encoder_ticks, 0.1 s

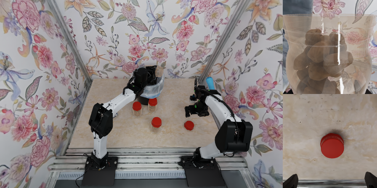R joints -2 87 71 -73 0 -3, 262 -313 139, 3 -1 -100, 2 -100 1, 94. L joints -36 112 98 8 0 -104, 491 -51 344, 81 -58 -10, 22 14 97, 72. Camera -141 49 872, 63 0 -77, -1 -100 0
2023,3038,2860,1216,2052,2009,94,1642,3322,3162,2140,2051,860,72

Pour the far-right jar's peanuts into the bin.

2033,3027,2945,1097,2048,2026,95,1631,3316,3183,2162,2064,841,53
